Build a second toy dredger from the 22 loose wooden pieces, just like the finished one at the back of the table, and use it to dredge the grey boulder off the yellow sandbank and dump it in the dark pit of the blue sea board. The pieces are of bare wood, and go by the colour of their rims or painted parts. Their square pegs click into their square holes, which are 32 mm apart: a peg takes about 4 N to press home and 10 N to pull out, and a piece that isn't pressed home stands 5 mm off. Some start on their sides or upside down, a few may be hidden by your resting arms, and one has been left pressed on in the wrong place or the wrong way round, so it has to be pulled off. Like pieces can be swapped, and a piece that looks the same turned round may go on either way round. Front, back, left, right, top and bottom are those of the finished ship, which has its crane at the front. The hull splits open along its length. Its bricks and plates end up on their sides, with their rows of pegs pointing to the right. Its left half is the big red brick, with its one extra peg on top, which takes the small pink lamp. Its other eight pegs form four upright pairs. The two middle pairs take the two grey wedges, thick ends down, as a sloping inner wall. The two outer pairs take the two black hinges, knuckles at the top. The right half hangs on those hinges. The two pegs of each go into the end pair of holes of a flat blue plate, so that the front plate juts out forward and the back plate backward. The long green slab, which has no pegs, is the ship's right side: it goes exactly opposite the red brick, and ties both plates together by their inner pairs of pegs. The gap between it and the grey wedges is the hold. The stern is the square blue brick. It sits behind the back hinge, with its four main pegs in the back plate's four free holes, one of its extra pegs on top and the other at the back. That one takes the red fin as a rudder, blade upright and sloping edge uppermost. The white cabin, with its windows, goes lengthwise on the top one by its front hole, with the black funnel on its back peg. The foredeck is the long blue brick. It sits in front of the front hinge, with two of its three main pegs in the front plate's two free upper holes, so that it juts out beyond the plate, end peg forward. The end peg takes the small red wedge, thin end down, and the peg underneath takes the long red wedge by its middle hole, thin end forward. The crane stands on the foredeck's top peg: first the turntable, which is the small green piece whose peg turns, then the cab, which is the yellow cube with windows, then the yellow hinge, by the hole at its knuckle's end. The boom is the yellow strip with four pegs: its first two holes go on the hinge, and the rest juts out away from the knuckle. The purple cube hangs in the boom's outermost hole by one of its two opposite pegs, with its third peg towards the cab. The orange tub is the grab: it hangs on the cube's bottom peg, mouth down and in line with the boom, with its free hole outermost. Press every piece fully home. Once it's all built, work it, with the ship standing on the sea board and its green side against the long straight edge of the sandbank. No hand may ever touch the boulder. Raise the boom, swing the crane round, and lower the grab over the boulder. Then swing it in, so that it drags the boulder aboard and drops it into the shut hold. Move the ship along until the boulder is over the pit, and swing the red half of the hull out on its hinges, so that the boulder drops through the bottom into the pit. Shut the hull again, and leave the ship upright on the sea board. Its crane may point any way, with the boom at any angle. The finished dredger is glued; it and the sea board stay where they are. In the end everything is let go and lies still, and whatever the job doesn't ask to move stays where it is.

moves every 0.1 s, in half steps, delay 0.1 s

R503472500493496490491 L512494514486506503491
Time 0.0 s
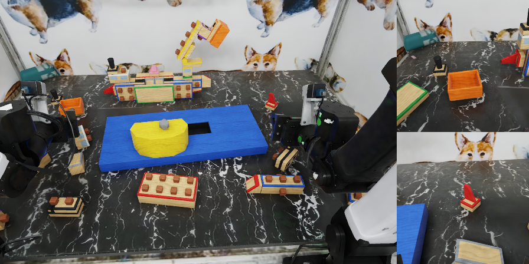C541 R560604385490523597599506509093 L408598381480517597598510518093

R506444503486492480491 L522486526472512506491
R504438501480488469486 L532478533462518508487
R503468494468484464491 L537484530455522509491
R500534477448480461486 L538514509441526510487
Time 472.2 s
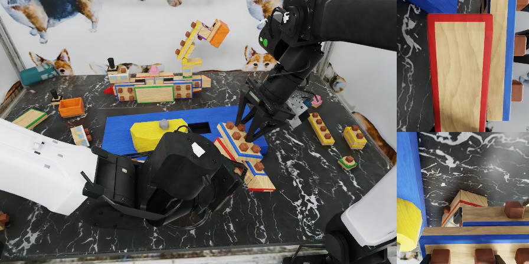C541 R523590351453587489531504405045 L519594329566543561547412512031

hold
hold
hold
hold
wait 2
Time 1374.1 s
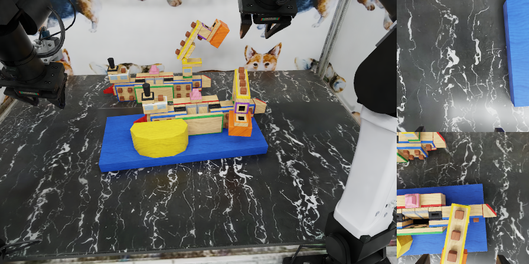C541 R532554390490588547599505510051 L419582366489595531599511501051

R579444482524502498500
R559440493525502500500
R559454488521500498500
R563468483517500494500
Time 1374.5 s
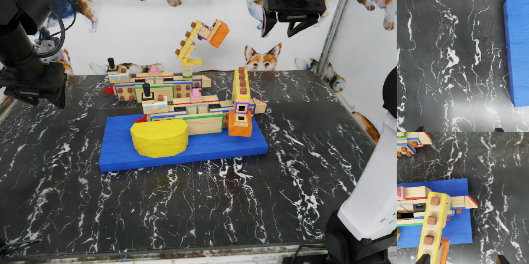C541 R540550385492586550600505509051 L419582366489595531599511501051

R577480475513500493500
R561472486515500493500
R555480481513498493500
R555494478506498491500
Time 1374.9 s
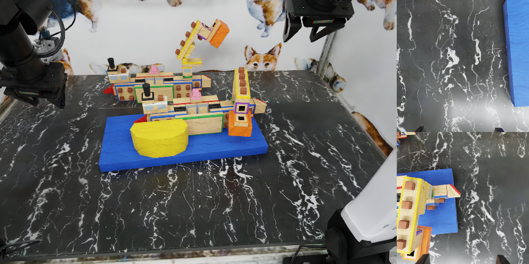C541 R551552379495588547600502507051 L419582366489595531599511501051

R567510468500500492500
R553498482504500493500
R545506479501498493500
R541516478498498493500
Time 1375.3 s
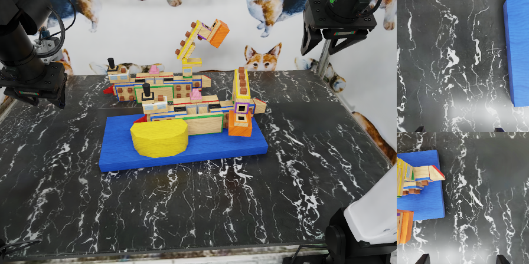C541 R559557373497592540600501505051 L419582366489595531599511501051

R550534471493500493500
R541518481498500493500
R532524487500498494500
R528534488499496496500
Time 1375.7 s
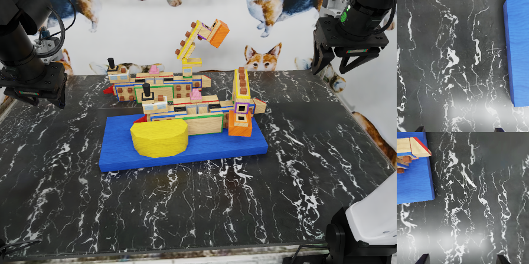C541 R564564367498595530600500504051 L419582366489595531599511501051

R532546487497498497500
R528530499504498496500
R520520511513498496500
R516514518515496495500
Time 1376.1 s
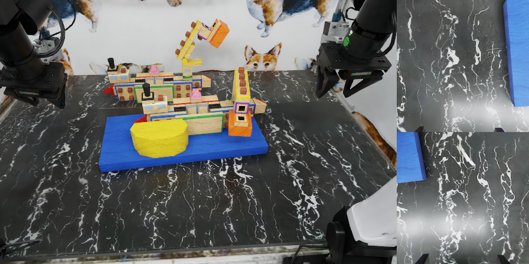C541 R567574361498598519600501504051 L419582366489595531599511501051

R514516520518498495500
R515512522518498495500
R513508524518500495500
R515498528520500494500
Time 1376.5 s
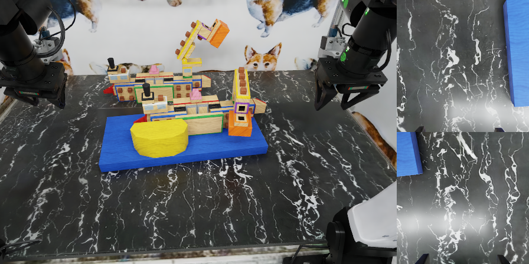C541 R567580359497599517600502505051 L419582366489595531599511501051

R515496528518500495500
R515496525518500495500
R515498522518500495500
R515498522518500495500
